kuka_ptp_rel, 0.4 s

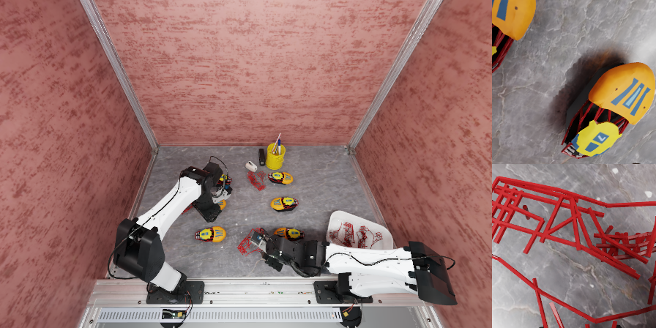R joints 74 70 38 -23 14 5, 129 -22 90, 40 46 -79, 87 -47 16, 35. L joints -22 89 75 -76 0 24, 245 197 134, -1 0 -100, -74 -68 1, 56. Camera -113 59 888, 63 -1 -77, 0 -100 1

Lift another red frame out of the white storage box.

R: PTP_REL {A1 -0.02, A2 -0.06, A3 -0.04, A4 0.11, A5 -0.08, A6 0.13}
R: GRIP(29.0)
L: GRIP(57.5)
